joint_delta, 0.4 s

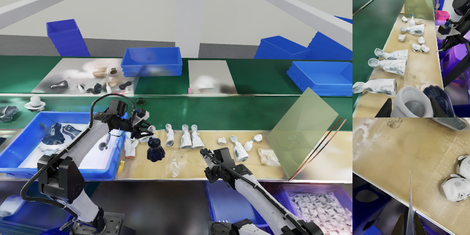R joints 20 71 43 -35 -7 -14, 259 -188 90, 37 28 -89, 59 -81 -1, 10. L joints -8 100 88 -47 61 50, 377 112 253, 14 -90 -42, -98 -19 8, 42. Camera -48 -38 846, 66 4 -75, 7 -100 1

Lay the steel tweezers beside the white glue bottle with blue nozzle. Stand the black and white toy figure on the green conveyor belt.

R384488564434481466490 L518569578586448381458
